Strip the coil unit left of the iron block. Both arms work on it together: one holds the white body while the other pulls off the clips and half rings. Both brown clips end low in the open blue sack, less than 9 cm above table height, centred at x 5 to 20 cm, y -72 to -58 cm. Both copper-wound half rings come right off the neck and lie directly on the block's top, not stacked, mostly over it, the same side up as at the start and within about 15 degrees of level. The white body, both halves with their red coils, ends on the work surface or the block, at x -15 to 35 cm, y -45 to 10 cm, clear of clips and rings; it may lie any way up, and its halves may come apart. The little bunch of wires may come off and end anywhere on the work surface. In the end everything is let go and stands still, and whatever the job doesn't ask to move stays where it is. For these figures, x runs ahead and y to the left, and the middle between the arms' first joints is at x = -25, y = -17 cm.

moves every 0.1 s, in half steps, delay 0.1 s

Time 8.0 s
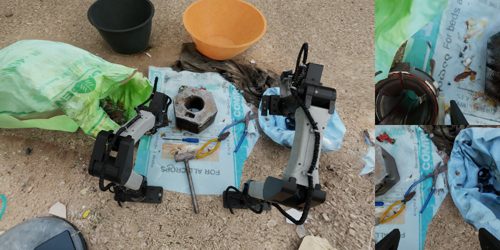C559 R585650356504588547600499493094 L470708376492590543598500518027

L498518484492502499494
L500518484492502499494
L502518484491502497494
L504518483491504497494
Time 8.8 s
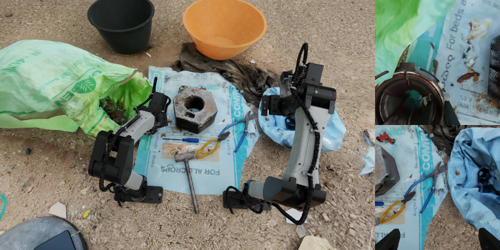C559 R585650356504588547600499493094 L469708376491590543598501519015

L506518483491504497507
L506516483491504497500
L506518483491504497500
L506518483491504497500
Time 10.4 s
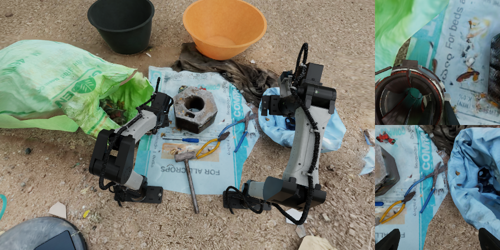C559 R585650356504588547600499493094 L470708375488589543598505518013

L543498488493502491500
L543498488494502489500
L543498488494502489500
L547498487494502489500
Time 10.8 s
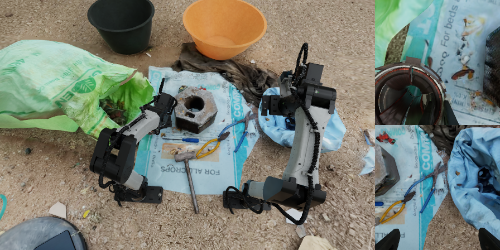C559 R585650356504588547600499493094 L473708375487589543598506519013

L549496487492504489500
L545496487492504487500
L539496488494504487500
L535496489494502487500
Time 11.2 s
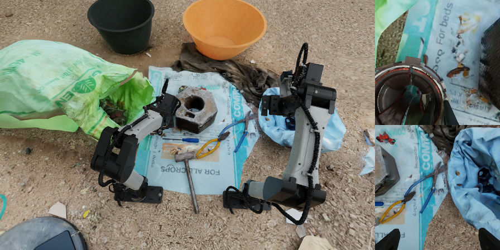C559 R585650356504588547600499493094 L475708375486589543598506519013

L533496491494504487500
L533496491494504487500
L533496491494504487500
L533496491494504487500
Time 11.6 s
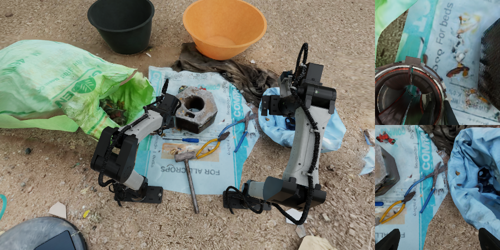C559 R585650356504588547600499493094 L475708374486589543598506519013

L533496491494504487507
L533496491494504489500
L533496491494506489500
L529496492494506489500
L523496494494504489500
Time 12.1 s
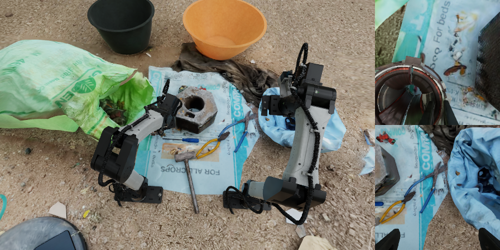C559 R585650356504588547600499493094 L476708374487590542598505519013

L523498494495504491500
L521496495495504491500
L521498495497504490500
L521498495497504490500
L521496495497504490500
L521496495497504490500
L521496495497504490500
L521498495497504490500
L521496495497504490500
L521498495497504490500
L521496495497504490500
L521496495497504490500
L521496495497504490500
L521498495497504490500
L529498494497498490500
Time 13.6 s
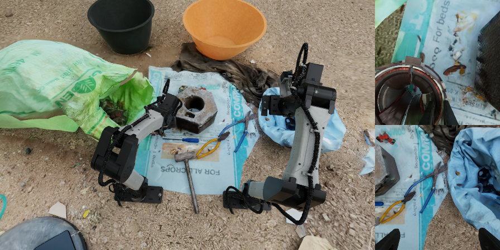C559 R585650356504588547600499493094 L476708374487590542598505519013

L534498495497494492500
L536498495497488494500
L528498498499486496500
L520498499499486496500
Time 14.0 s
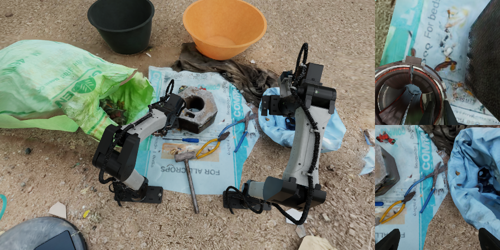C559 R585650356504588547600499493094 L482708373489591540598502521013

L510498501500490498500
L504498501500492498500
L496498503
L490498503
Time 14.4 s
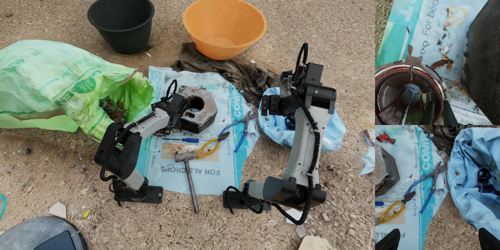C559 R585650356504588547600499493094 L483708373488591540597501525012

L484498502
L484498502
L486498502
L488498502
L488498502
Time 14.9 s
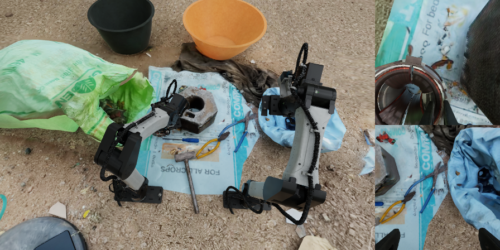C559 R585650356504588547600499493094 L483708373489591539597501525012

L488498502
L488498502
L488498502
L488498502
L490500499
L492500499
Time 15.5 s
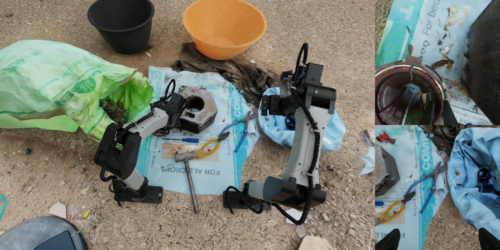C559 R585650356504588547600499493094 L482708373490592539597499526012

L492500499
L492500499
L492500499
L492500499
L492500499
L494500499
L494500499
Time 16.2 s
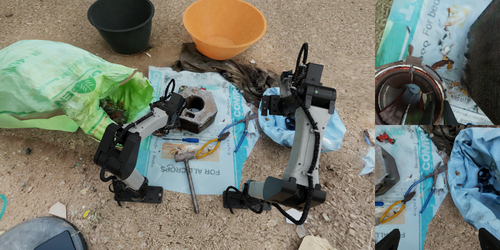C559 R585650356504588547600499493094 L482708373490592539597500525012

L496500499
L496502499
L496502499
L496500501
L496500501
L496500501
L496502501
L496500501
L496500501
L496502499501500504522
L496500501503500504522
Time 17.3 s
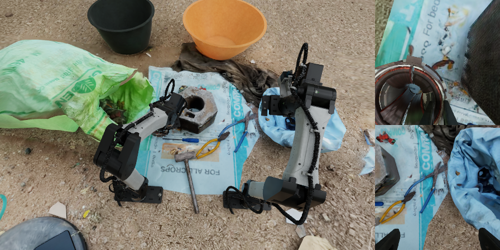C559 R585650356504588547600499493094 L482708373490592539597500525017

L496502499501500504513
hold
L498496502
L498496502
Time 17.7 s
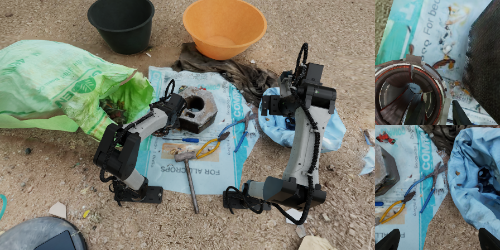C559 R585650356504588547600499493094 L482708373490592538597500525034

L498496502
L498496502
L492478501
L486458498
L473450494502502490500
L461444494503504477500
L454454491499510466500
L459474480494518458500
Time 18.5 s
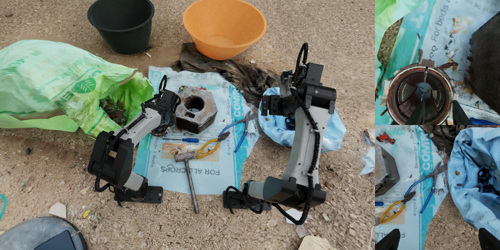C559 R585650356504588547600499493094 L475699374497590543596491526034

L465492471489524455500
L473496468489528451500
L481494470492530449500
L486492472494532446500
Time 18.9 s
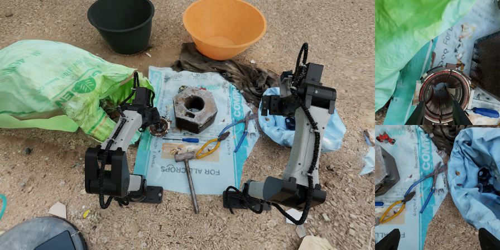C559 R585650356504588547600499493094 L464698372516590540593473523034

L494502475496532448500
L503508477497532450500
L511514480496530456500
L516516484496526460500
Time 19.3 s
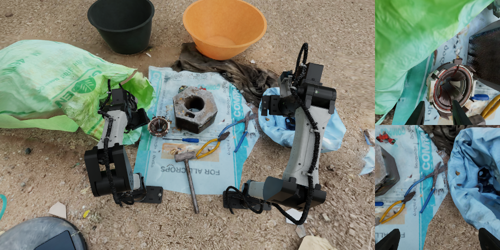C559 R585650356504588547600499493094 L458699370537585538588455516034

L516510485497522466500
L515508490499518468500
L511508490498514470500
L509506493498512472500
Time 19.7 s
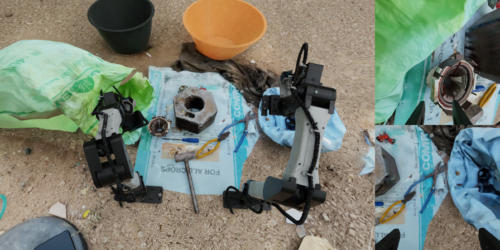C559 R585650356504588547600499493094 L457701369548580535583446510034

L509504493498510472500
L511500494498510476500
L514494496497506480500
L516490498498506484500
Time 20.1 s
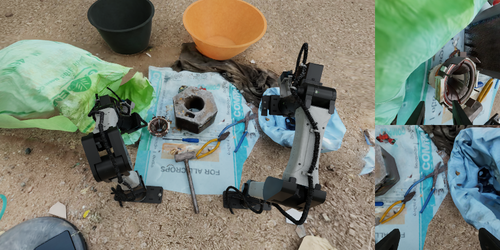C559 R585650356504588547600499493094 L456704368554578533580441507034

L516488500498504484500
L514488500498502486500
L514490500498502486500
L512490500496502486500
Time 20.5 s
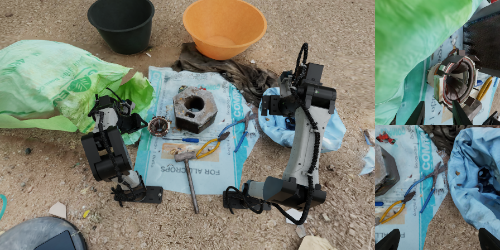C559 R585650356504588547600499493094 L456703368555577533580441506034

L512490500496502486500
L512490500496502486500
L512490502498500486500
L512488502498500486500
L512488502498500486500
L512490502496500486500
L512490502496500486500
L512490502498500486500
L512490502496500486500
L512490502496500486500
L512490502496500486500
L512490502496500486500
L512490502496500486500
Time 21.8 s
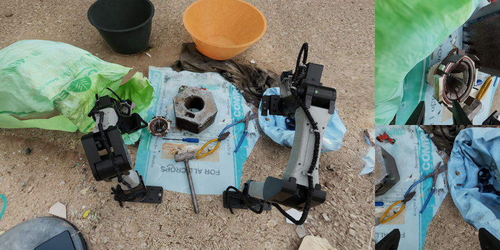C559 R585650356504588547600499493094 L456703368555577532580440506034

L510490501498500488500
L508492499499500492500
L504496499
hold
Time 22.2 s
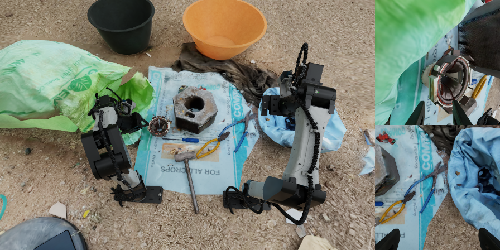C559 R585650356504588547600499493094 L458702368559575532577437506034

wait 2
L510512502
L517524508
L519526507
L521532507
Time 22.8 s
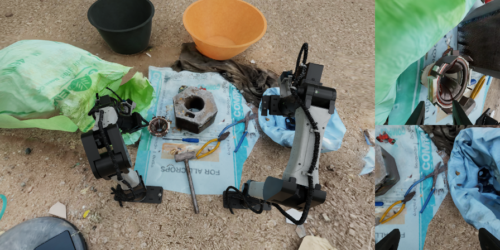C559 R585650356504588547600499493094 L458703369559574531577436507034

L521532507
L519532507
L517530508
L513528508
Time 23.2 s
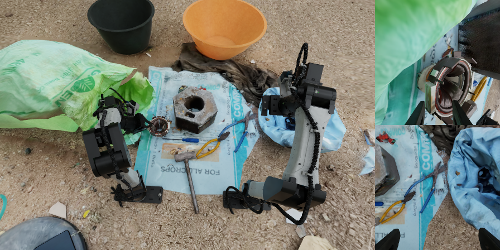C559 R585650356504588547600499493094 L461706369560574530576435507034

L514526510
L513528508
L513526506
L509522505
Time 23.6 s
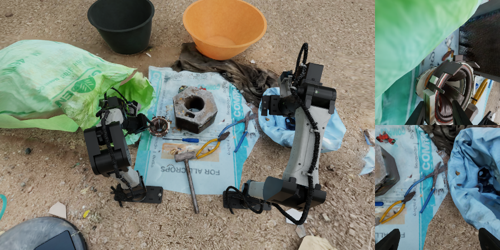C559 R585650356504588547600499493094 L463708370560574531576435507034

L505518503
L504516501
L504516499
L504516497
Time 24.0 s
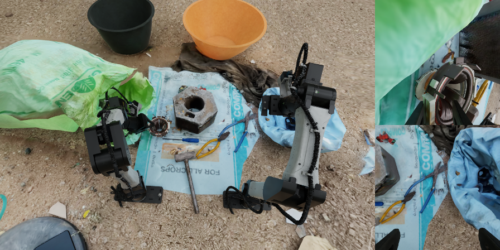C559 R585650356504588547600499493094 L463709371560574531576435507034

L504516497
L504516497
L504516497
L504516497
L504516497
L504512497
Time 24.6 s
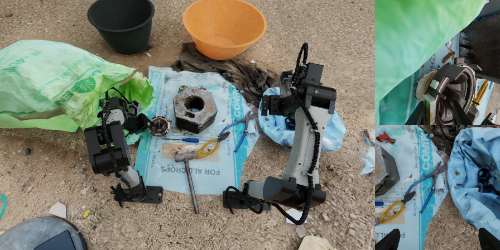C559 R585650356504588547600499493094 L464710371560573531576435507034

L500508500
L498504502
L496504503
L498504500
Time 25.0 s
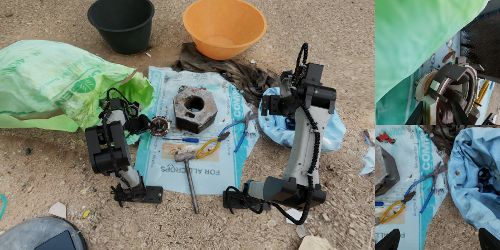C559 R585650356504588547600499493094 L464710371560573531576435507034

L498504498
L498504498
L498504498
L498504498
L498504498
L498504498
L498504498
hold
L498500500498500502494
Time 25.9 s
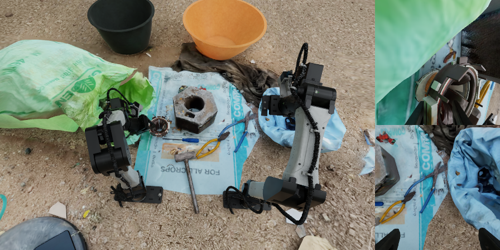C559 R585650356504588547600499493094 L464711371560574531576435507034

L498500500500500500494
L498498502500500500489
L498498502500500500489
L498498502500500500489
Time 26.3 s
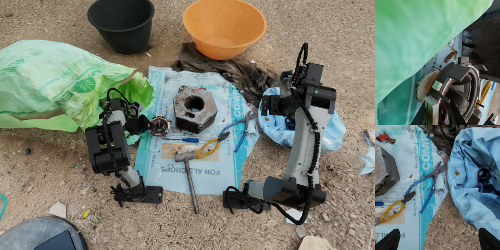C559 R585650356504588547600499493094 L464711371559574531577436507020

L500498502500500500490
L500496502500500498491
L500496502500500498491
L500496502500500498494
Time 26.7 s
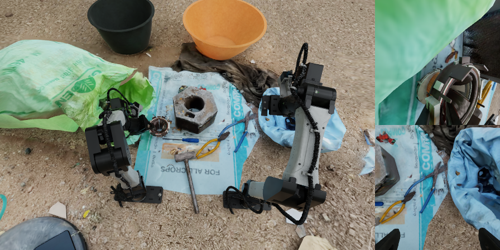C559 R585650356504588547600499493094 L464711371559574531577436508018

L500496502500500498504
hold
hold
hold
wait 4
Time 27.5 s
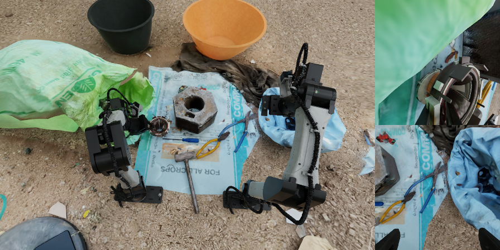C559 R585650356504588547600499493094 L464711371559574531577436508018

hold
hold
hold
R500500500500500500460 L504486499501500494500
R500500500500500500460 L508472497502500488500
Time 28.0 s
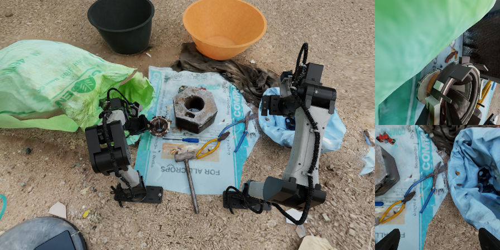C559 R585650356504588547600499493085 L464711371559574531576436508018

R500500500500500500460 L513460494503500481500
R500500500500500500469 L517450491502500475500
R471510494502490502479 L520440487504502475500
R444518488505478503494 L522432487509506476500
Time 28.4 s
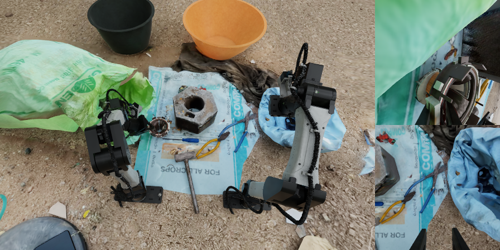C559 R585651356504588546600499493025 L464710369562573529574433512018

R425524483507472503500 L524428486511508478500
R414516482513468504500 L524426482513512482500
R411512487515466506500 L525426478516516484500
R412512491515466508500 L525428476516516485500
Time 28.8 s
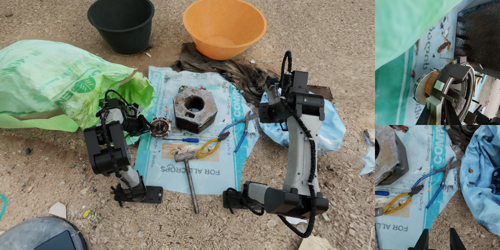C559 R575656352497589546600500506025 L465707367565571526571431511017

R410514493514468510500 L522436472514522486500
R408516493514468512500 L522444468512526486500
R410514493514470512500 L520448469512528486500
R410514491514470512500 L519458467510530484500
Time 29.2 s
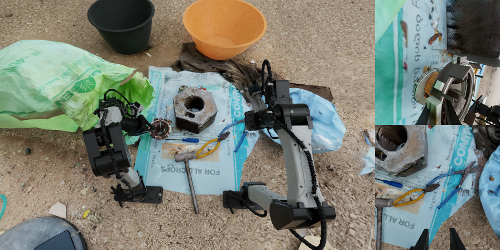C559 R560661349486587547596501527025 L466702363568571520572431500017

R408514491514470512500 L521466465506532483500
R412514491514470512500 L521472465504532483500
R412514493514470512500 L521474465502534484500
R412512493514472512500 L521474465502536486500
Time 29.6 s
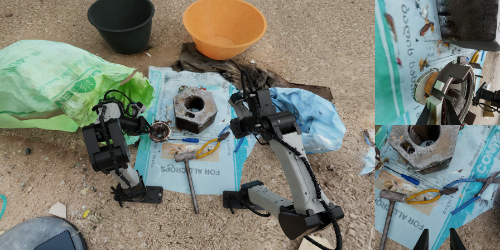C559 R548664346476586546590502543025 L466702360571570512571430489017

R412512493514472512500 L519476465500534486500
R412512493514472512500 L519480463498536488500
R412512493516472514500 L518484461494536489500
R414510495516474514500 L520484461492536489500
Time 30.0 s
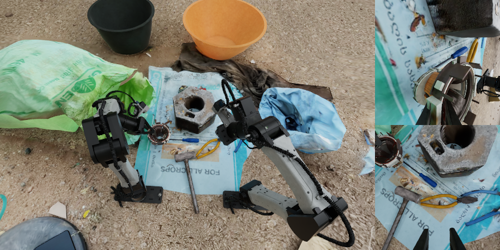C559 R533670342464584542580504560025 L466703359573569501567430474017

R412508493516474514500 L522486460490538489500
R410506495516472514500 L524484458490538489500
R410508495514472512500 L522484458488538490500
R409516497512472512500 L522484458486538490500
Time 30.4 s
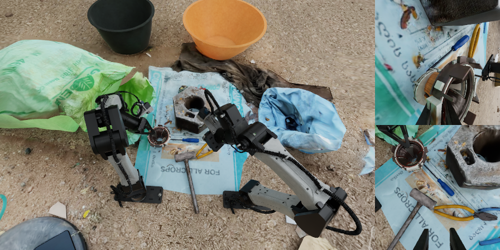C559 R520673339454580538568504573025 L467705359571569489561431461017

R404520496512472510500 L522484458484538490500
R406520494512470510500 L520484459484536490500
R404516492512470512500 L518478457482526490500
R404516492514468512500 L516472455480514491500
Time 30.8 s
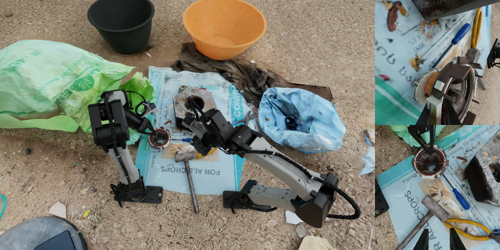C559 R508677337447578533557504582025 L468708359568570478554432450017

R408516491512468512500 L515466453480508491500
R428508492510474511500 L516466455478504491500
R436504493510476513500 L516466455478504491500
R440502491508478511500 L516466457478502491500
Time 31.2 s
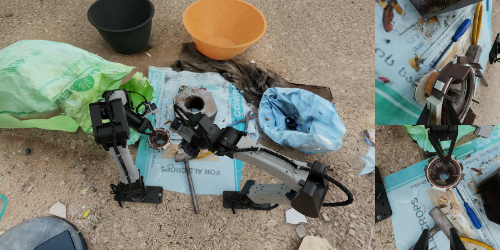C559 R498680336442576530547502588025 L468708359568570477553432449017

R441506486506478511500 L516466457478502491500
R447508486505478509500 L516466457478502491500
R454504489505480509500 L516466457478502491500
R460502488503482508500 L516466457478502491500
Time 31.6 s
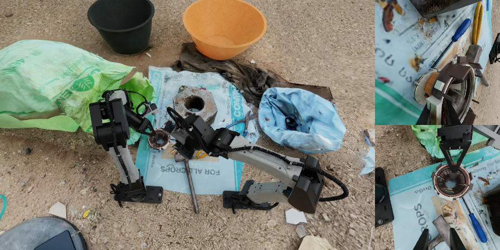C559 R493682335439575527542501591025 L468708359568570477553432449017

R462504487503484508500 L516466459478502491500
R462504487503484508500 L515468463481502493500
R462500487503484508500 L511472468483500492500
R464502489501486508500 L510474474485500494500
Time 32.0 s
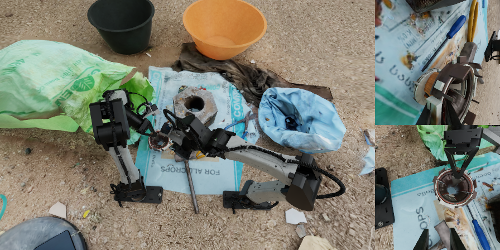C559 R490683334438574525538500593025 L469707357568568474551430451017

R470500488501488508500 L509476476487498494500
R474494490501488508500 L509476476487498494500
R478494491501490508500 L509478478487498494500
R480496491501490506500 L509478476487498494500
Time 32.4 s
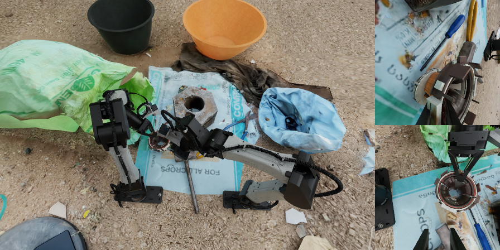C559 R488684334437574524536500593025 L469707357568568473551429451017

R481496493501492506500 L509478478487498496500
R481496493501492506500 L509478478487498496500
R481496493501492506500 L509478478487498494500
R481496493501492506500 L509478478487498494500
R481496493501492506500 L507478479487498496500
R485496492501492506500 L509478478487498494500
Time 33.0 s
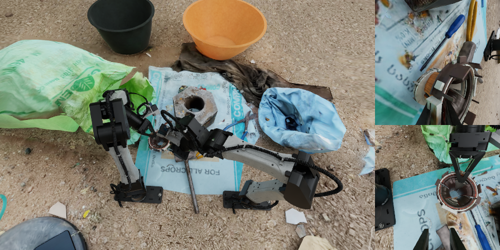C559 R487684334436573523534500594025 L469707357568568473551429451017

R489496494501494504500 L509478476487498494500
R493496497 L509478478487498496500
L509478478487498494500
L509478478487498494500
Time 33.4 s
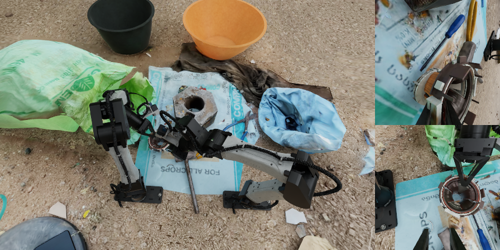C559 R486683333434572522532501595025 L469707357568568473551430450017

L509478478487498496500
L509478478487498496500
L507478477487498494500
L507478479487498494500
L507478479487498494500
L509478478487498496500
L509478478487498496500
L507478479487498496500
L507478477487498496500
L507478479487498496500
L507478479487498494500
R492512503 L509490476482498490500
R485526506 L509502476478498487500
R479540507 L509510476478498485500
R479550507 L509514478478496487500
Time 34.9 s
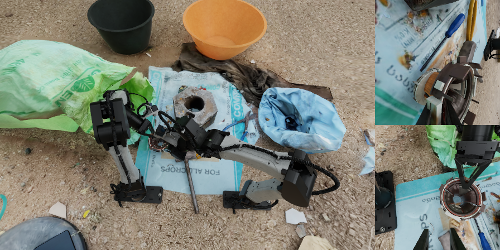C559 R483685334434572522531500595025 L469709356569566471549428452017

R484554504 L509508480482496489500
R489550506 L510504482486496490500
R493542505 L510506482488496490500
R497530505 L510504482489494492500
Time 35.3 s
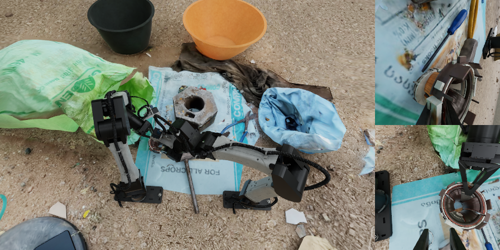C559 R480691334433572521530500595025 L469711356569565468548426453017

R501528504 L510500482489494492500
R501530504 L510500482489494492500
R503536504499506496500 L510500482489494492500
R502540502497506496500 L510500482489494492500
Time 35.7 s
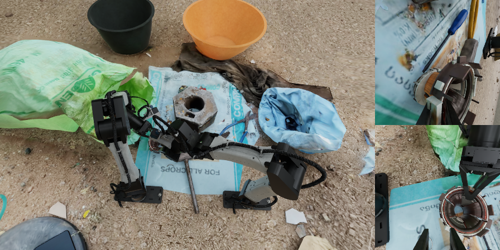C559 R478692335432570521529500596025 L469711356569565469548426453017

R504538501497506496500 L510500482489494492500
R507532505497506496500 L508500485489496494500
R509526505497506496500 L504500487489498496500
R510524502497506494500 L501500490491500497500
